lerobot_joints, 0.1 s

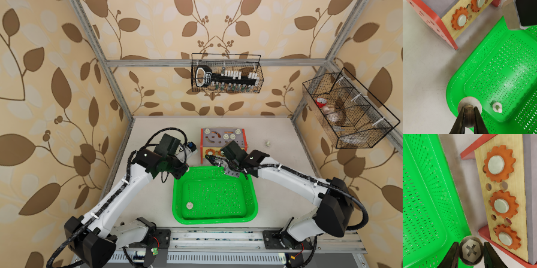R joints 46 89 70 -43 15 -36, 292 -61 148, 49 16 -85, 86 -24 45, 30. L joints -29 69 68 -59 10 17, 243 140 209, 35 -38 -86, -75 -67 -1, 11. Camera -112 57 875, 63 2 -77, 1 -100 -1
{"right_j1.pos": 46.3, "right_j2.pos": 88.8, "right_j3.pos": 70.1, "right_j4.pos": -42.9, "right_j5.pos": 14.7, "right_j6.pos": -35.9, "right_grip.pos": 32, "left_j1.pos": -28.5, "left_j2.pos": 68.6, "left_j3.pos": 67.6, "left_j4.pos": -58.5, "left_j5.pos": 10.1, "left_j6.pos": 17.2, "left_grip.pos": 12}

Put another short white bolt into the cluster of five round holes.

{"right_j1.pos": 43.7, "right_j2.pos": 87.7, "right_j3.pos": 73.0, "right_j4.pos": -35.4, "right_j5.pos": 11.5, "right_j6.pos": -26.5, "right_grip.pos": 0, "left_j1.pos": -28.5, "left_j2.pos": 68.6, "left_j3.pos": 67.6, "left_j4.pos": -58.5, "left_j5.pos": 10.1, "left_j6.pos": 17.2, "left_grip.pos": 0}
